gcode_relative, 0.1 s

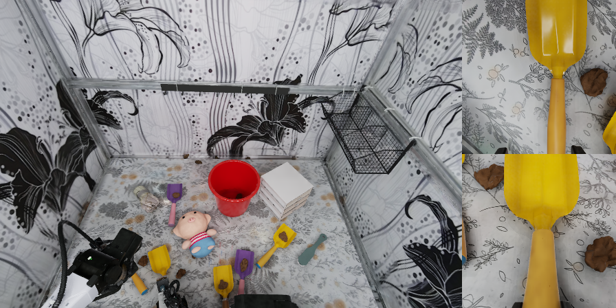R 120 162 29, 74 32 -60, 37 -93 -4, 25. L 159 301 121, 24 24 -94, 70 -72 -1, 40. Camera -59 -12 893, 68 -4 -73, -3 -100 3

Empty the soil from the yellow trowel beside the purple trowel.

T1 G91 G1 X-0.3 Y-0.9 Z-1.1 A-0.1 B0.0 C0.2 S0.0
T2 G91 G1 X0.0 Y0.0 Z0.0 A0.0 B0.0 C0.0 S41.2
